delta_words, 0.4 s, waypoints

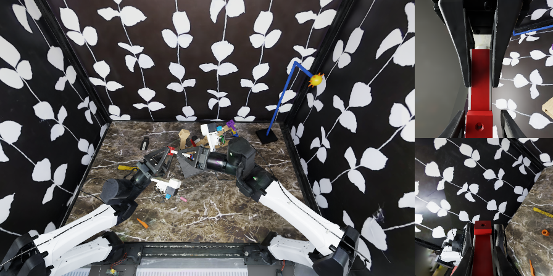R -71 492 341, -95 4 30, 20 83 52, 24. L -121 499 353, 68 -50 53, 21 83 51, 41. Camera 892, 1 77 64, 100 -1 0

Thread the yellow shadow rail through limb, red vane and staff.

R right 1 down 1 near 1 tipaway 0 close 24 L left 26 down 17 near 20 tipaway 0 open 1
